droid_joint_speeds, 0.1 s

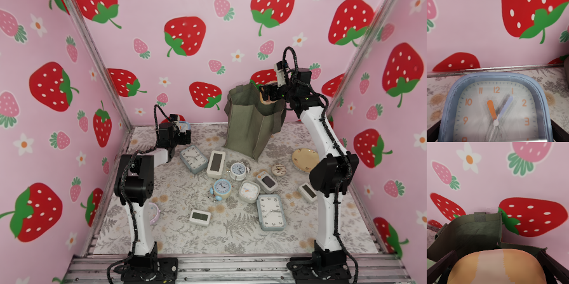R joints 8 128 138 -28 -12 -4, 630 -184 356, 89 33 -31, 35 -94 -1, 95. L joints -5 121 76 20 7 -2, 585 234 126, 89 -21 -41, -18 -98 10, 90. Camera -135 56 886, 65 2 -76, 0 -100 -2

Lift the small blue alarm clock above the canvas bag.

[0.00, 0.01, 0.02, 0.02, 0.01, -0.01, 0.00, -0.13, -0.06, -0.04, 0.29, 0.23, 0.06, 0.47]
